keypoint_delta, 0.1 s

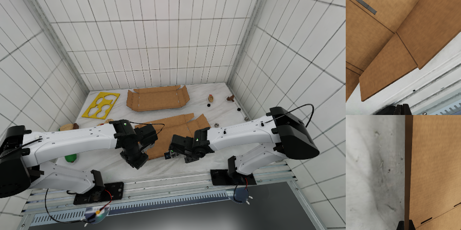R 67 630 315, -10 88 46, -24 -47 85, 2. L -159 597 232, -3 100 -2, 81 1 -59, 0. Camera 675, 0 75 66, 100 0 0

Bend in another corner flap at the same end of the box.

R500500500499498504501502496 L500536500506499504505499503
